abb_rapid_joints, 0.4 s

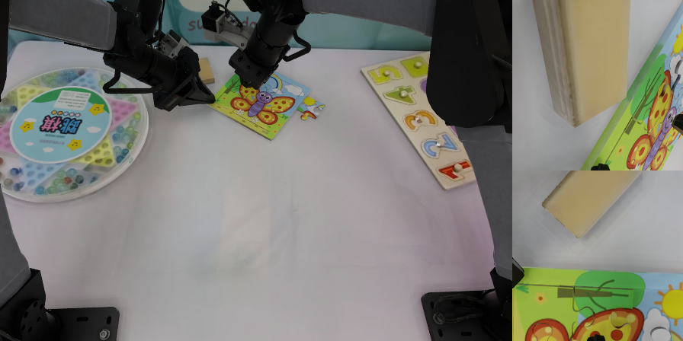R joints 36 136 115 -48 -6 -19, 426 25 34, 20 29 -94, 83 -56 0, 0. L joints -15 119 73 -19 38 -35, 403 96 17, 14 -66 -73, 14 -72 68, 0. Camera -61 44 533, 50 -5 -86, -5 -100 3
T_ROB_R: MoveAbsJ [36.2,136.0,114.6,-48.5,-6.3,-19.1], vmax, fine, tool0;
T_ROB_R: g_MoveTo 0.0;
T_ROB_L: MoveAbsJ [-15.3,119.3,73.2,-19.5,37.7,-35.1], vmax, fine, tool0;
T_ROB_L: g_MoveTo 0.0;

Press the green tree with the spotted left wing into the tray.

T_ROB_R: MoveAbsJ [35.5,131.0,111.8,-50.2,-6.4,-19.8], vmax, fine, tool0;
T_ROB_L: MoveAbsJ [-15.3,119.4,73.1,-20.2,36.4,-35.8], vmax, fine, tool0;
